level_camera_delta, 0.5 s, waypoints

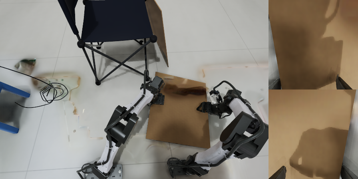R 444 829 284, -26 94 22, 95 29 -13, 75. L 144 828 344, 34 93 12, 93 -31 -21, 75. Camera 854, 0 89 47, 100 0 0

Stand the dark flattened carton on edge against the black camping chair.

R452429492523496506500 L519447477516502494499
